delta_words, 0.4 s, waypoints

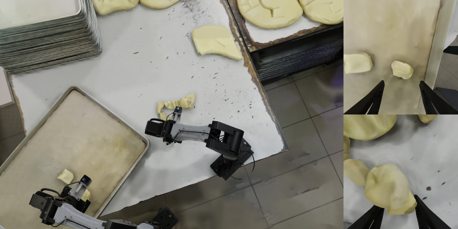R 8 1444 229, 7 98 19, 96 -1 -29, 59. L -365 1335 -55, 12 98 17, 84 -1 -55, 71. Camera 1459, 0 98 21, 100 0 0

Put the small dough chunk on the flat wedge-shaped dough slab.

R open 3 L right 0 open 1
